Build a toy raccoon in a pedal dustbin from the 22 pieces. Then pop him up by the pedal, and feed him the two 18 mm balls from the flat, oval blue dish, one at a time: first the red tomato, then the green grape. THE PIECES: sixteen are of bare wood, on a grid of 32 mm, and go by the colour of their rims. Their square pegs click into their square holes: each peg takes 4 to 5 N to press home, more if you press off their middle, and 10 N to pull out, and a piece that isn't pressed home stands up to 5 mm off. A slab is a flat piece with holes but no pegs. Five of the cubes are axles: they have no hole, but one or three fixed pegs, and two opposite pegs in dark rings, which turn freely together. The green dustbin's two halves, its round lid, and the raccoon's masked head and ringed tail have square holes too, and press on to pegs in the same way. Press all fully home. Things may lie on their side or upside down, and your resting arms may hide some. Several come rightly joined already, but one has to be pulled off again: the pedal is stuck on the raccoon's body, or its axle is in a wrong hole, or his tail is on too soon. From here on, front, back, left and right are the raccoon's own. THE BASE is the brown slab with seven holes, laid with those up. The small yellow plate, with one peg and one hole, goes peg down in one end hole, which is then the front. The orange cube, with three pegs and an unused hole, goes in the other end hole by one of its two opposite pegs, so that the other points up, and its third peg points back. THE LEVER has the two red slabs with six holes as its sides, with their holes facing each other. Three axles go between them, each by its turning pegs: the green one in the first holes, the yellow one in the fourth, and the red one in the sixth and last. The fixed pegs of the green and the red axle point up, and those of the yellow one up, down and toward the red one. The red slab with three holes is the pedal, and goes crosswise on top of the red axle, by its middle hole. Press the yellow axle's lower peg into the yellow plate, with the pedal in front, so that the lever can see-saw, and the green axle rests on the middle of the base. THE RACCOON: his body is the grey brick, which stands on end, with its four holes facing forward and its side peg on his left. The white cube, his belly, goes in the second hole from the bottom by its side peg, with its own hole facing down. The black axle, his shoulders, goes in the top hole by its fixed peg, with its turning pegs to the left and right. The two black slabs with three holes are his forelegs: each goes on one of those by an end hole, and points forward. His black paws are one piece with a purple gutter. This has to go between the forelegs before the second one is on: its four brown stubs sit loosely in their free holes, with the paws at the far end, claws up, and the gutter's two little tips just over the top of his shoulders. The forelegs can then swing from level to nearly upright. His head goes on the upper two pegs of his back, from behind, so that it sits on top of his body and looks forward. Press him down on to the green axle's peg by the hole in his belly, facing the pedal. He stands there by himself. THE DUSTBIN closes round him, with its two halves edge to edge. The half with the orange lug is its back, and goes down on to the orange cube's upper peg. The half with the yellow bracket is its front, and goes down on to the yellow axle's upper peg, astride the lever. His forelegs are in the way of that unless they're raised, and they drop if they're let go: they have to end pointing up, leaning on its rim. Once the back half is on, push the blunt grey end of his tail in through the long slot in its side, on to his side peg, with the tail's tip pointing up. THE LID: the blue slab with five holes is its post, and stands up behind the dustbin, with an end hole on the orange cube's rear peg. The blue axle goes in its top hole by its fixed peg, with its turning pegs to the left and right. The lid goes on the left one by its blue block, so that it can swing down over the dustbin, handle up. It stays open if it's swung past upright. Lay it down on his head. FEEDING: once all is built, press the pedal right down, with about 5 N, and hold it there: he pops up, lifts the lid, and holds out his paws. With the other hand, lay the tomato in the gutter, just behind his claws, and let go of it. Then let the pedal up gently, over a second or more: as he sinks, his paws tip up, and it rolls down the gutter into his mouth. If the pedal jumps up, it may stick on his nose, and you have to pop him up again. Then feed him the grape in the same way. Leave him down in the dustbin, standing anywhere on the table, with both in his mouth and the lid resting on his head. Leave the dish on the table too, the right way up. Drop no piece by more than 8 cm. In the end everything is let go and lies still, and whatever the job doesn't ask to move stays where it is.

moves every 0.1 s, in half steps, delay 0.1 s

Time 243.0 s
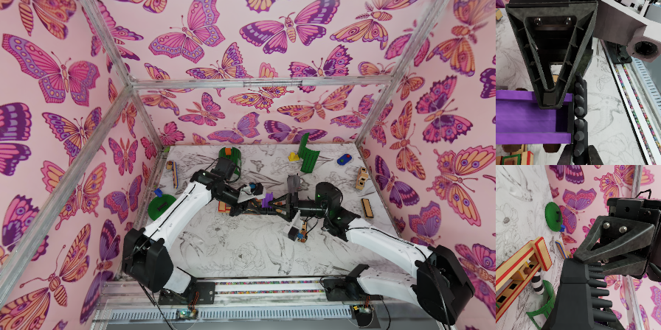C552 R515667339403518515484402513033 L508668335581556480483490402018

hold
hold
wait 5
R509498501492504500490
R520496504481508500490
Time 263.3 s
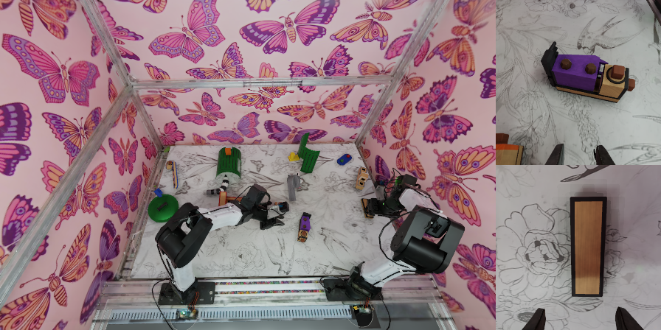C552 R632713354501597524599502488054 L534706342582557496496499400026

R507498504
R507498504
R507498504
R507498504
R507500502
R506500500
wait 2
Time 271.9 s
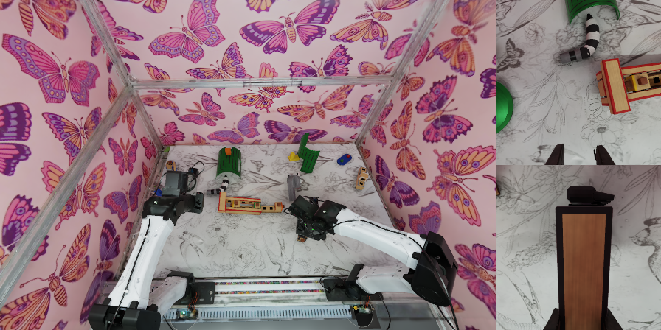C552 R553704330504597523597502476031 L450674351512583554598496483026

R505494509511502501490 L469482488502484506500
R505490509511502501490 L470484490502484506500
R505488511510502499490 L472484492501486504500
R507488510510500499490 L477484494503488503500
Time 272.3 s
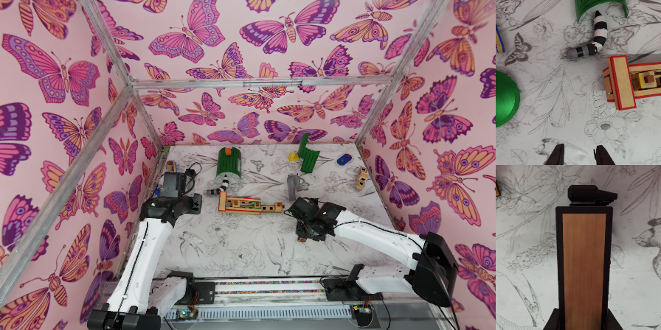C552 R553705330503597524597503475031 L447674350509583554599498487026

R509488508510500499490 L480484498503490503500
R509488508508500500490 L485484498503492503500
R509488508508500498490 L485486500503492503500
R509488508508500498490 L485486500503492503500
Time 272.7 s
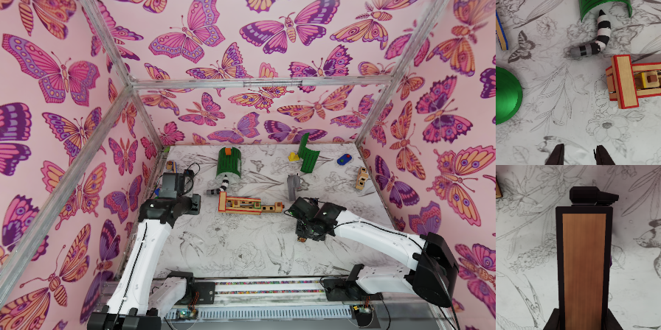C552 R553705330503597525597503475031 L446673349508584554599498489026

R509488508508500498490 L485484500503492503500
R509488508508500498490 L488484502502492501500
R509488508508500498490 L488484502502494501500
R509488508508500498490 L488484502503494503500
R508490506508500498490 L488486502503494503500
R506492505506500498490 L488486502503494503500
R505496503 L488486502503494503500
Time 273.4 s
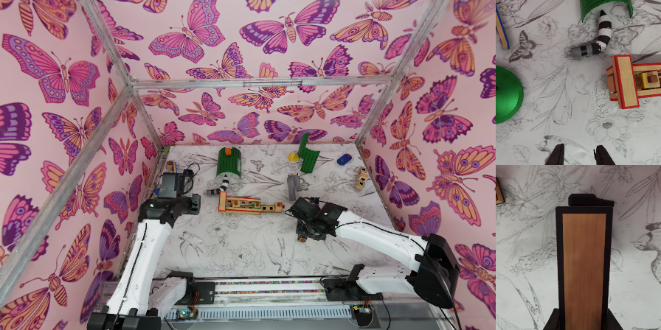C552 R554703331503596527597504475031 L446673349508584554599498489026

L488486502503494503500
L488486502503494503500
L490488501502494501500
L492494500
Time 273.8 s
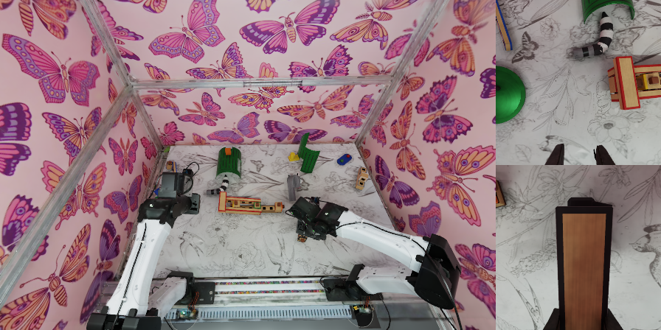C552 R554703331504596528597504475031 L446672349506583555600499490026

L494498500
L496498499
L498498499
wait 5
L496486507507492502500
L496474514514486504500
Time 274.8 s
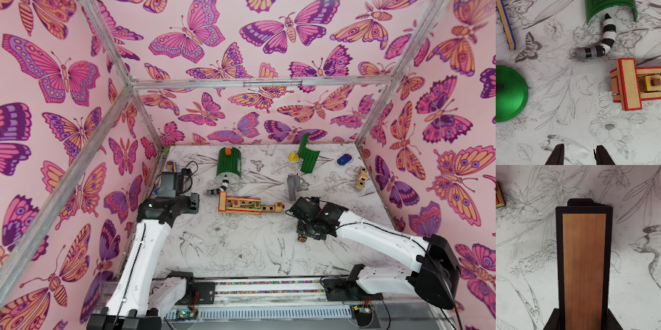C552 R554703331504596529597503475031 L445672349505583556600499492026

L492456521522476504500
L492444530530470503500
L488432535538464501500
L486428536541460498500
